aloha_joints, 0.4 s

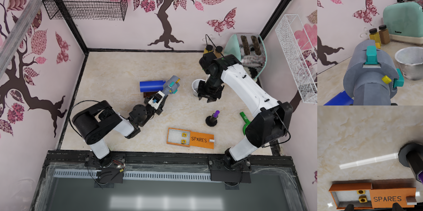R joints 25 94 88 -82 -5 38, 268 -172 180, -1 9 -100, -26 -96 -8, 36. L joints -47 100 21 78 -11 13, 303 23 152, 81 -59 -2, -58 -78 -25, 34. Camera -130 20 875, 46 3 -89, 3 -100 -2
[-0.819, 1.746, 0.372, 1.360, -0.194, 0.231, 0.36, 0.436, 1.647, 1.529, -1.424, -0.090, 0.670, 0.39]

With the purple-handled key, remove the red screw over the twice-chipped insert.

[-0.819, 1.746, 0.372, 1.360, -0.194, 0.231, 0.00, 0.340, 1.510, 1.346, -1.393, -0.037, 0.406, 0.38]
